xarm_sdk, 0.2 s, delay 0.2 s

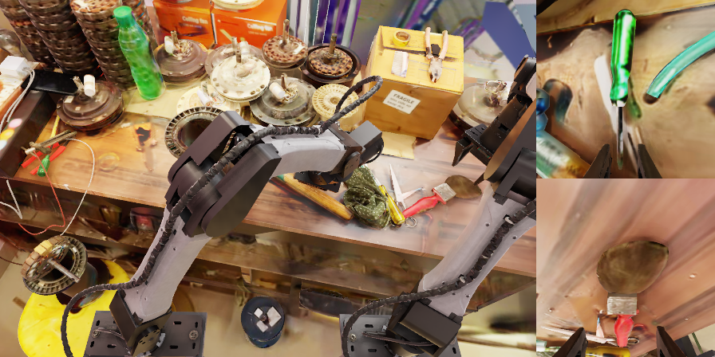R 329 -421 72, -9 14 -99, -85 -53 0, 57. L 351 -81 18, 49 18 -86, -17 -94 -29, 23. Camera -102 11 686, 55 0 -84, 1 -100 1
right.set_servo_cartesian([329.5, -421.4, 71.5, 179.8, 9.4, -58.0])
right.set_gripper_position(520)
left.set_servo_cartesian([350.9, -80.9, 17.8, -161.3, -25.3, -18.4])
left.set_gripper_position(212)

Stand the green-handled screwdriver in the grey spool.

right.set_servo_cartesian([320.4, -406.6, 71.3, 179.9, 14.6, -58.7])
right.set_gripper_position(531)
left.set_servo_cartesian([350.8, -80.8, 17.8, -161.2, -25.3, -18.4])
left.set_gripper_position(199)
